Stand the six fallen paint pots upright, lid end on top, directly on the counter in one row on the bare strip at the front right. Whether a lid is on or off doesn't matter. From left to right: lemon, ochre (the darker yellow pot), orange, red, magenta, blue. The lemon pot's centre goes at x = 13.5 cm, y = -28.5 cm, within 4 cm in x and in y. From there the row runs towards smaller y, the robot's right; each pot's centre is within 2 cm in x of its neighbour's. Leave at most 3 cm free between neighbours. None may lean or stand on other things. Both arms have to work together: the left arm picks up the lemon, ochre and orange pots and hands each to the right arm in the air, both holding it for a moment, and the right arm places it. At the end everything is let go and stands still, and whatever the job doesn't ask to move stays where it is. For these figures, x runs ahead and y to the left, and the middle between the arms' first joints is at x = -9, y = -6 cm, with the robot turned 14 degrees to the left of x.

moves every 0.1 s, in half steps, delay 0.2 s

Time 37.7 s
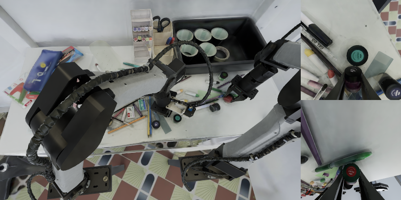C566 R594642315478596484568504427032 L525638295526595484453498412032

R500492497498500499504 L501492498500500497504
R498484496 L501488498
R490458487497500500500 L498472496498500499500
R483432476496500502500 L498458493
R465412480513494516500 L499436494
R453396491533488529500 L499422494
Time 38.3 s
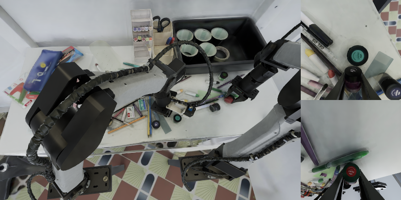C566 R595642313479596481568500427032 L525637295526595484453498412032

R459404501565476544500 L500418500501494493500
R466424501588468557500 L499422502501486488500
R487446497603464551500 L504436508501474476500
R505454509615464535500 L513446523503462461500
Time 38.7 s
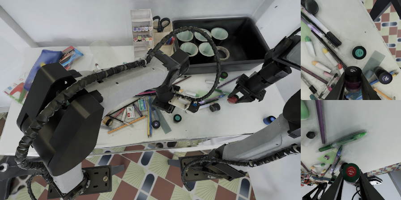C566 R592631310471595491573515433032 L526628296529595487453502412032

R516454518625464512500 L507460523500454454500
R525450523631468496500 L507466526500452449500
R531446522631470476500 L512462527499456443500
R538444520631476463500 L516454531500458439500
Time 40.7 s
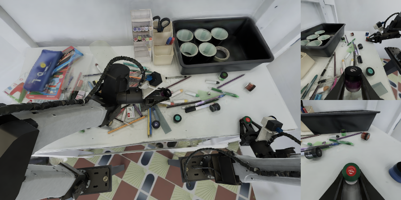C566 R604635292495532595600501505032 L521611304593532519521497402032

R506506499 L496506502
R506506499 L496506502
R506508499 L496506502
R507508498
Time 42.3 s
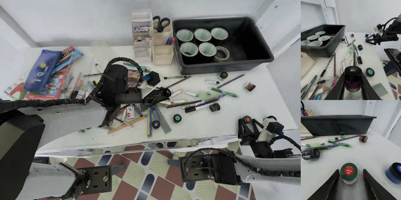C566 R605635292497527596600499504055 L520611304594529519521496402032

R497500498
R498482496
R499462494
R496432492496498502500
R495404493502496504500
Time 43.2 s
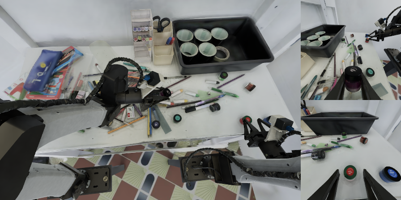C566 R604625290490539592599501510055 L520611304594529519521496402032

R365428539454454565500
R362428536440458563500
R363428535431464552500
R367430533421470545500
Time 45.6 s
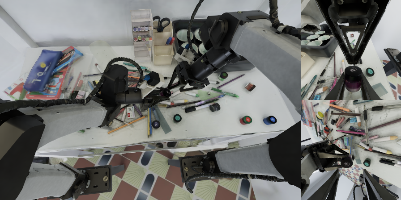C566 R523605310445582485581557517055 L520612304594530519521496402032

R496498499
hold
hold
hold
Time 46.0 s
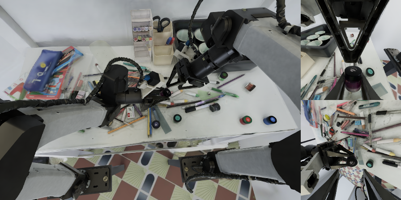C566 R522603310443581486579559517055 L520612304594530519521496402032

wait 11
R498508499
R495514496
R485530490
R477546484
R471552482
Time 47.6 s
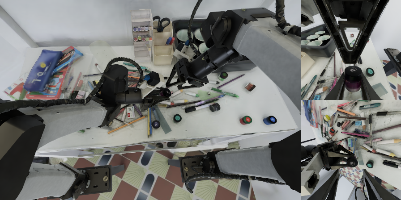C566 R521604310442581486579559518055 L520612304594530519521496402032

R470548489
R478532498503506500500
R485520503506506499500
R493508505506506499500
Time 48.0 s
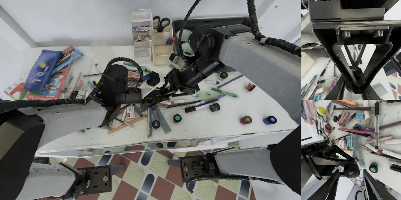C566 R516613307443581483579559518055 L520612304594530519521496402032

R499504502
hold
R502500497
R504500495
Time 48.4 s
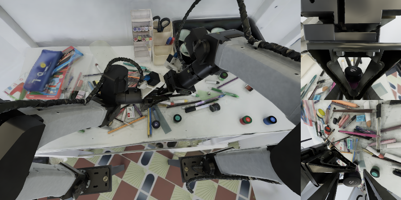C566 R515614308443581485579559518055 L520612304594530519521496402032

R504498495
R502500497
hold
hold
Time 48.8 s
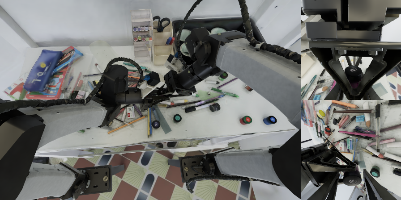C566 R515614307443581486579559517055 L520612304594530519521496402032

hold
hold
hold
R500500500500498500460
R500500500500498500460
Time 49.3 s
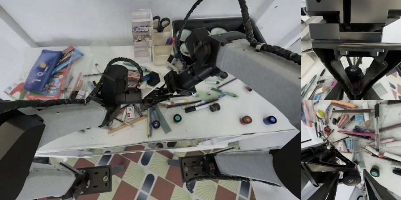C566 R515614307443581486579558517055 L520612304594530519521496402032

R500500500500500500464
R498498499499498502468
R498498499499498502468
R498498499499498502468
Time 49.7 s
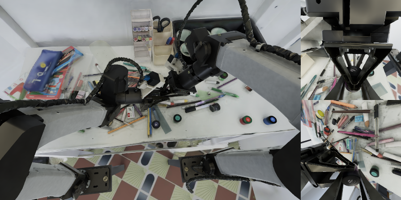C566 R516614307444582486580558517032 L520612304594530519521496402032

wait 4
R497498500499500502504 L502498501500500500515
L500500500500500500515
L502498501500498500510
hold
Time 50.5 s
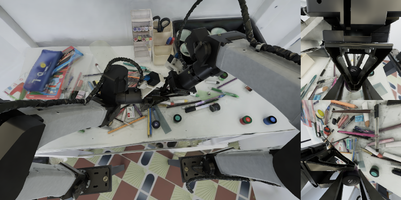C566 R516614307444581486580558518032 L520612304594530519521496402041

R499500504
hold
L494496498
L485494496
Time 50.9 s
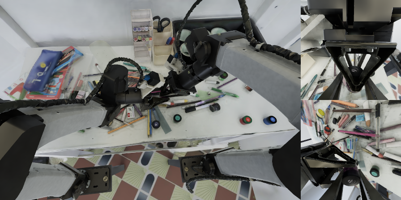C566 R515614307443581486579558518032 L520612304593530519522496402046

R513498506 L462488490497498500500
R525498507 L439484487493496502500
R558498507500506497500 L423482485476488504500
R587500505498512493500 L420488485459480506500
R615504494494528485500 L427508486436468510500
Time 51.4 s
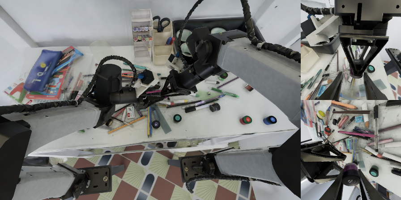C566 R518614309443581487579559516032 L512609306592531525528494404046

R630510480492540478500 L433526485416458513500
R643516465490552471500 L432534492405448514500
R648522451486560466500 L429530503404438516500
R648526449480566464500 L425526504405432517500
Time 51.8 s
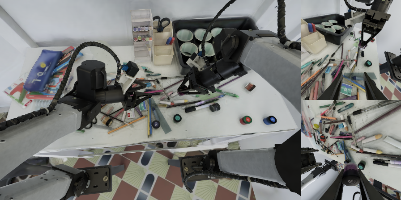C566 R535614311444583496583556499032 L503608306586541530543473414046

R648530449476570466500 L425526502405428517500
R648530449473572466500 L420528498407424518500
R649532447472574468500 L418528497410420521500
R646530447472574468500 L415528494411418522500
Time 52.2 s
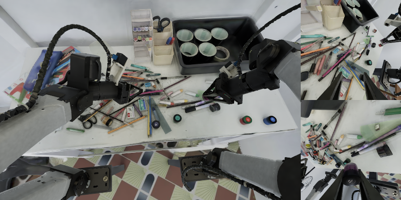C566 R561617307457590509583543464032 L494610310572561534569447450046

R646530447471576469500 L414532493413416523500
R647530450471576469500 L411538491415412527500
R650530455470578471500 L409538486416412528500
R655524462471578469500 L407534485421410532500
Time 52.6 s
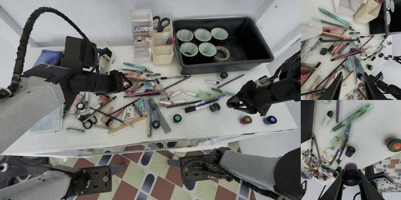C566 R588621299474596512561526425032 L482612315549581531584446508046

R658522464472578468500 L404532483424408534500
R637530465474568472500 L404530480431408539500
R614540465477560474500 L405530476432408544500
R575552470482540481500 L415536471442422541500
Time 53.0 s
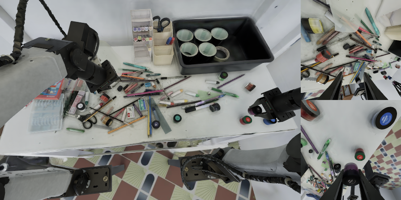C566 R612625294487599508529511405032 L470615319526595518576468557046

R549558477487526484500 L424540468451434536500
R529552482490514487500 L443540463463454527500
R515546481492508491500 L460532463474470520500
R512530482491506493500 L474516472484484513500
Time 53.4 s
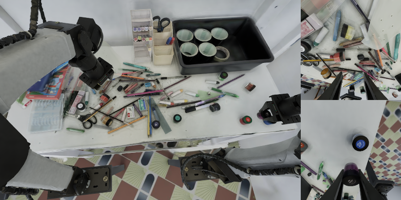C566 R621633292493600505514506401032 L461622320507600503555493583046

R509518482491504493500 L483508474487492510500
R508514481491504493500 L485508473487494507500
R505512478489504494500 L485508473487496507500
R503512477490504497500 L488508473487498507500
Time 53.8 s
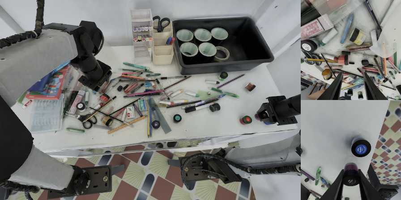C566 R621635292495600506513506401032 L459623320504600502550496587046

R501512476490502497500 L488508473487498507500
R501510480491502498500 L490508474486498504500
R501508486494502498500 L492506478489498504500
R503502492 L494506485493500502500
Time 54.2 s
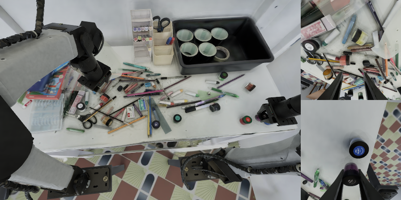C566 R622636291495600504512504401032 L459623319503600500549498587046

L496502492
L498502496
hold
hold
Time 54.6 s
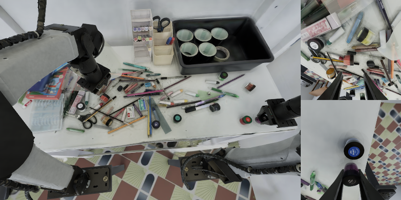C566 R622636289497600501512502401032 L458624317501600496549503587046

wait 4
R499502502 L501502498501500498509
R499504502 L501506496501498498509
R497510500 L501518493501498498506
R497514500 L501524493504496498500
R497518500 L502534497507496498500
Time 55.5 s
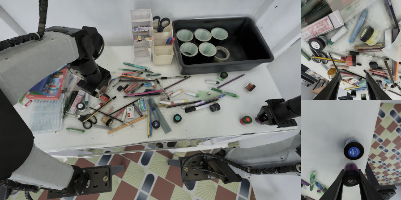C566 R622637289497600501512502401032 L457625315501600494549505587055

R500520503 L503540502510496497500
R500522503 L504538514511496499500
R500522503 L505534522512496497500
R500516503 L506522525512496497500
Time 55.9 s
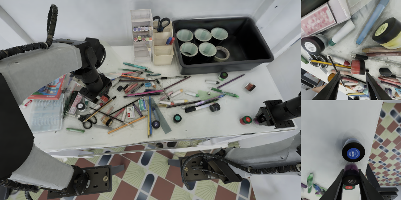C566 R622639289497600501512502401032 L457634310500600491548508587055

R500512503 L507518521510498497500
R500508503 L505512517507498498500
R500506503 L504508514
R499506502 L504504511
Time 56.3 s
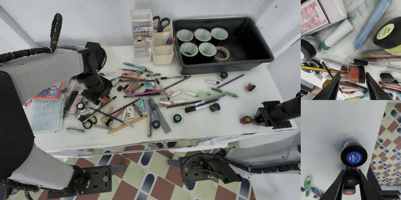C566 R622641289497600502512502401032 L457636312501600495548504588055

R499504502 L504504508
R499504502 L504504508
R499504502 L504504508
R499504502 L503504505
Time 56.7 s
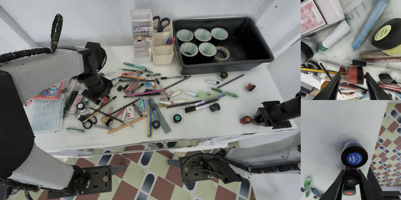C566 R622641289497600502512502401032 L457636313501600496548503588055

R499504502 L502502504
R499504502 L503500502
R499504502
R499504502
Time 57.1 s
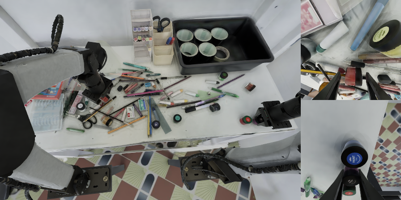C566 R622641289497600502512502401032 L457637313501600497547502588055

hold
R499504502499500502524 L503500500498500499460
R499502502499500502524 L503500500498500499460
R499500502500500500515 L503500500500500500462
R503492502 L502498501500500500471
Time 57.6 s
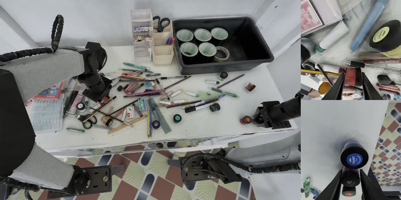C566 R622643289496600501511501401054 L457637313501600497547502588029

R503490502 L503500500500500500471
R503490502 L502498501500500500471
R502490501 L500498500
R502490501 L500498500
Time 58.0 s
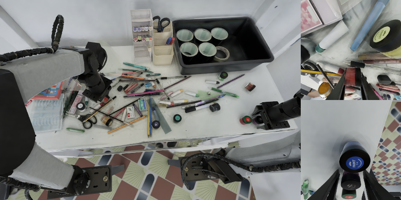C566 R622643289496600501511501401055 L457637313501600497547502588029

R502492501
R500494500
hold
hold
hold
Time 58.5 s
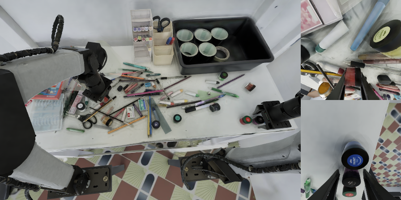C566 R622641289497600502511502401055 L457637313501600497547502588029

R498492499 L500492500500500500504
R498484499 L500484500
R500460500 L499460492494500501500
R503438502 L498438483492500501500
R488416509502498501500 L506420492502502497500
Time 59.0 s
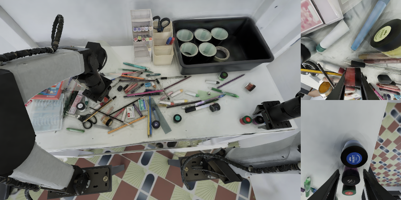C566 R621640289496600501511502401055 L457636313501600495547504588029

R469408511503496505500 L516410500512502491500
R422422518504494514500 L555406521539506470500
R387436523504492521500 L593406540562510450500
R360452529503490528500 L617420529574516439500
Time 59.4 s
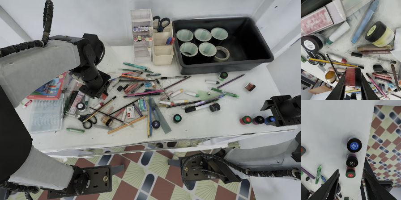C566 R620626291498600504513504401055 L459626314505600499547499588029

R350458529502492532500 L624432517576522436500
R344464527498494534500 L625436512575526434500
R342466526496496535500 L625428520579530432500
R343466524490496535500 L625416522582534432500
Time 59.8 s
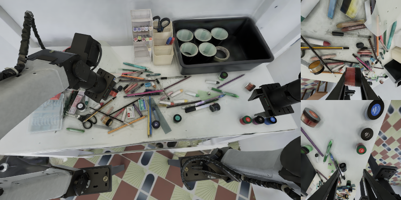C566 R598618298487599508521510403055 L474619311533591525548461579029

R346464524488498534500 L623408518585538432500
R351458527485498532500 L618402515585542435500
R353454531484500530500 L612398510584542436500
R354454533479500529500 L604396503580542441500
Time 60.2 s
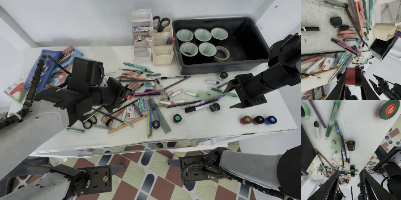C566 R575615303474596503527510404055 L488616308558571539543432559030

R354462530474500530500 L598396498580542444500
R357470522473502525500 L591416498568538452500
R361474515474504520500 L582436496558534459500
R375484503477506513500 L578460498540528468500
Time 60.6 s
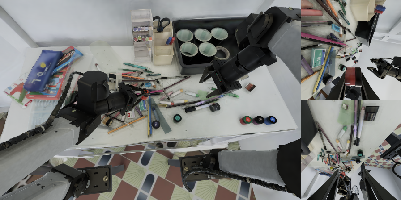C566 R548607310460592494533508406055 L503612306582541541530409530030

R389490499481508508500 L577478500526522477500
R420498498486510504500 L564474502521516483500
R442502505492510504500 L554460512522510485500
R469504511495510503500 L535442520528504484500
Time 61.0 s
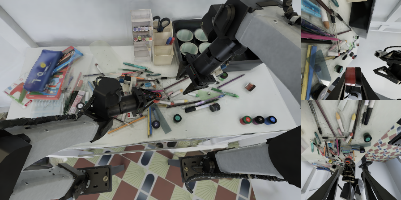C566 R531605309456589487534503406055 L513617304588534533527407524030

R483504512496506502500 L521444519527500485500
R490504510 L510452516523500487500
R491504508 L507456513520500491500
R491504508 L509458512520500491500
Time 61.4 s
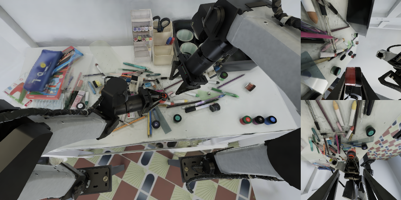C566 R527605308455589487530502405055 L517616305590530531525405521030

R491504508 L509460512519500492500
R492504507 L507460511517500491500
R495502503 L507466508516500492500
L503476505512500494500
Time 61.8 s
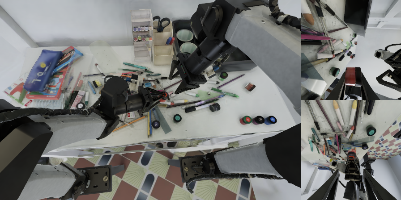C566 R526605309455588486530501405055 L518614306591528532523404518030

L503484502508500496500
L502490501
L500496500
hold
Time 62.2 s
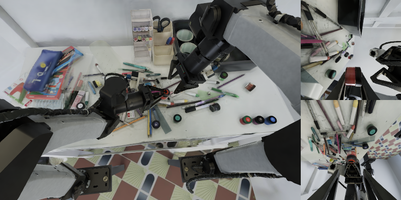C566 R526605309455588486530501405055 L518611307591524533521403513030

hold
R498508499
R496514499
R489532494
R485550490
R481562485
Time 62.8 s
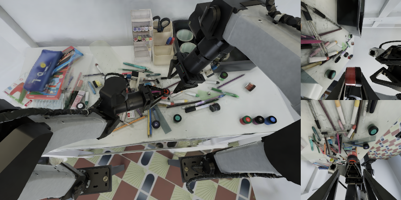C566 R525606310454588487531502405055 L518611307591524533520403513030

R479560488
R484544495
R488530499
R496516502
